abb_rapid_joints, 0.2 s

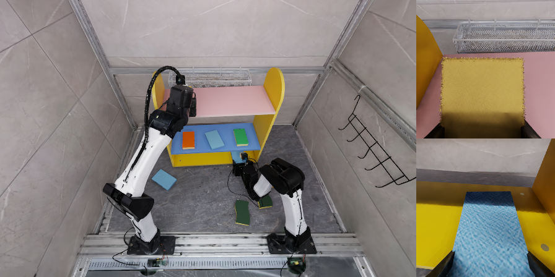R joints 30 124 35 73 21 4, 427 -131 29, 95 13 -27, 15 -99 3, 69. L joints -28 100 125 -51 -29 -12, 449 158 445, 92 4 -38, 4 -100 -2, 57. Camera -120 61 888, 64 0 -77, 0 -100 0
T_ROB_R: MoveAbsJ [30.2,124.5,34.6,73.1,20.9,4.4], vmax, fine, tool0;
T_ROB_R: g_MoveTo 68.9;
T_ROB_L: MoveAbsJ [-28.5,100.3,124.5,-50.7,-28.7,-12.4], vmax, fine, tool0;
T_ROB_L: g_MoveTo 57.1;

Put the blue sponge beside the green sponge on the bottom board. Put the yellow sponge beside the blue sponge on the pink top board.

T_ROB_R: MoveAbsJ [30.3,125.8,35.0,76.3,23.8,5.1], vmax, fine, tool0;
T_ROB_R: g_MoveTo 67.4;
T_ROB_L: MoveAbsJ [-28.0,99.4,123.5,-47.7,-29.0,-11.8], vmax, fine, tool0;
T_ROB_L: g_MoveTo 55.9;
